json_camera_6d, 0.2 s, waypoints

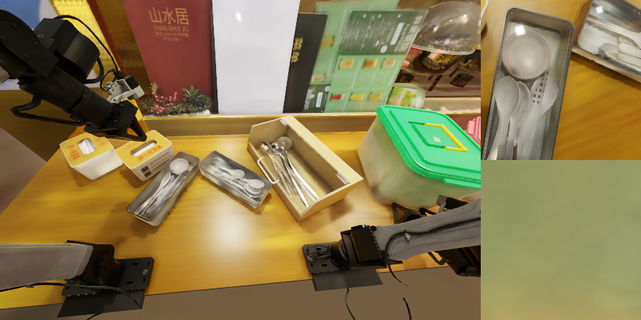R 569 164 555, 12 -50 85, 98 19 -2, 92. L -249 -59 416, 31 36 88, 95 -2 -32, 0. Camera 543, 3 -65 -76
{"right": {"position": [0.569, 0.164, 0.555], "rotation": [0.154, -0.841, -0.519, 0.981, 0.195, -0.024], "gripper": 0.092}, "left": {"position": [-0.249, -0.059, 0.416], "rotation": [0.104, -0.932, 0.346, 0.946, -0.015, -0.324], "gripper": 0.000}}

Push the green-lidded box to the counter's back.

{"right": {"position": [0.593, 0.131, 0.559], "rotation": [0.042, -0.830, -0.556, 0.993, 0.099, -0.072], "gripper": 0.092}, "left": {"position": [-0.165, -0.048, 0.422], "rotation": [0.166, -0.928, 0.335, 0.818, -0.060, -0.572], "gripper": 0.000}}
